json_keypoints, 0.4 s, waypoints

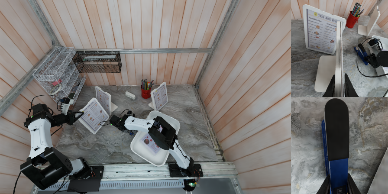R 280 38 39, 42 -14 -90, -6 -99 12, 28. L 282 336 243, 64 -57 -51, -49 -82 29, 15. Camera -119 -61 883, 63 0 -77, -2 -100 -1
{"right": {"points": [229.2, 54.4, 146.5, 281.4, 61.3, 36.1, 278.4, 14.3, 41.9]}, "left": {"points": [205.5, 404.1, 305.2, 273.9, 321.5, 248.5, 291.0, 350.0, 238.4]}}

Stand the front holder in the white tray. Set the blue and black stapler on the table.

{"right": {"points": [228.3, 54.4, 145.4, 281.1, 69.6, 33.9, 277.1, 6.0, 41.9]}, "left": {"points": [205.6, 404.2, 305.3, 277.7, 327.7, 246.4, 287.5, 344.1, 240.6]}}
